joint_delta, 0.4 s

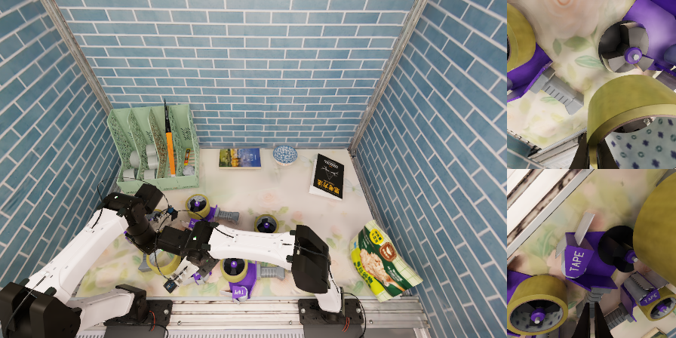R joints 76 114 100 -63 7 -65, 123 112 128, 16 19 -97, 62 74 25, 5. L joints -15 68 58 -82 0 19, 160 261 140, -4 2 -100, -57 -82 1, 8. Camera -124 -48 880, 64 -1 -77, -1 -100 1

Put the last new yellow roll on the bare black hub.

R500500500500500500499 L442511479548501452493
